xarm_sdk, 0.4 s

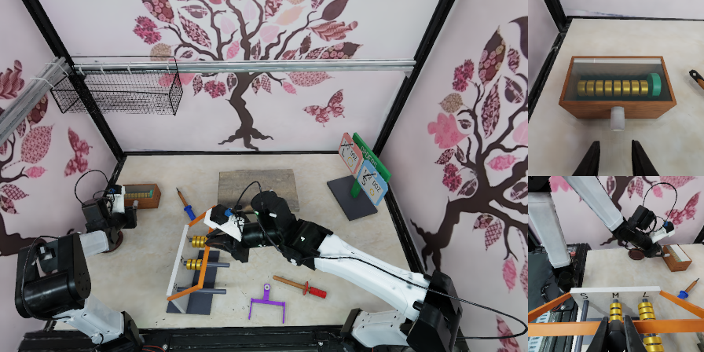R 178 66 291, 8 93 -35, 100 -9 -1, 15. L 413 410 74, 82 2 -57, 3 -100 0, 29. Camera -124 -51 889, 64 -2 -77, -2 -100 0
right.set_servo_cartesian([178.1, 66.0, 290.9, -178.2, -69.5, 83.4])
right.set_gripper_position(136)
left.set_servo_cartesian([412.7, 409.9, 74.4, -179.7, -55.0, 1.3])
left.set_gripper_position(263)

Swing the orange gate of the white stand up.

right.set_servo_cartesian([182.2, 111.3, 318.6, -178.7, -66.3, 83.6])
right.set_gripper_position(99)
left.set_gripper_position(268)
